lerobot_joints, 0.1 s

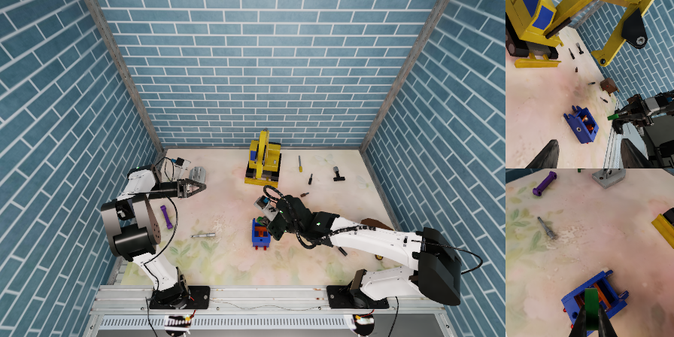R joints 56 78 49 -13 0 -1, 219 15 161, 42 61 -67, 83 -56 0, 12. L joints 19 101 74 -76 76 49, 327 246 216, 26 -94 -23, -50 -34 80, 58. Camera -130 62 874, 64 -1 -77, 0 -100 1
{"right_j1.pos": 56.1, "right_j2.pos": 77.8, "right_j3.pos": 48.8, "right_j4.pos": -13.0, "right_j5.pos": 0.4, "right_j6.pos": -0.6, "right_grip.pos": 13, "left_j1.pos": 19.0, "left_j2.pos": 101.3, "left_j3.pos": 74.0, "left_j4.pos": -76.3, "left_j5.pos": 76.0, "left_j6.pos": 49.1, "left_grip.pos": 63}

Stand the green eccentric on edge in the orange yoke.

{"right_j1.pos": 58.2, "right_j2.pos": 83.6, "right_j3.pos": 56.0, "right_j4.pos": -24.4, "right_j5.pos": 7.3, "right_j6.pos": 12.3, "right_grip.pos": 0, "left_j1.pos": 19.4, "left_j2.pos": 101.4, "left_j3.pos": 74.2, "left_j4.pos": -76.7, "left_j5.pos": 76.3, "left_j6.pos": 48.9, "left_grip.pos": 63}
